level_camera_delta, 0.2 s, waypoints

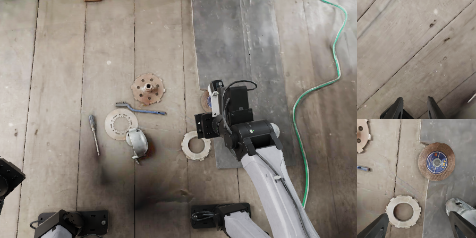R 190 644 127, 0 95 32, 98 -6 18, 83. L -346 634 -32, -21 96 19, 66 0 75, 34. Camera 768, 13 97 19, 99 -13 0

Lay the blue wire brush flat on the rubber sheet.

R420510510490443491501 L501500501499501500501
